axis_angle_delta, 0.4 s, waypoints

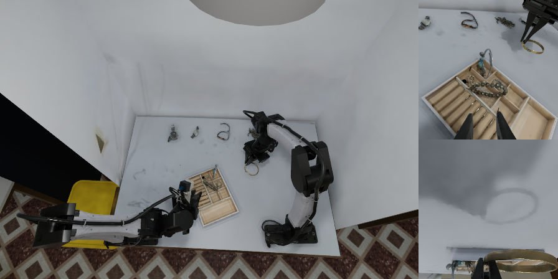R 285 -161 60, -26 34 -90, -83 -55 4, 4. L 139 55 112, 74 -50 -45, -44 -87 24, 21. Camera -92 3 980, 47 0 -88, -1 -100 -1

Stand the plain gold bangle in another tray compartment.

right position: 0.7 0.2 2.0; rotation: 0.38 -0.92 0.01 3.0; gripper: 0.0
left position: 0.0 0.0 0.0; rotation: 0.69 0.54 -0.49 0.1; gripper: 2.1
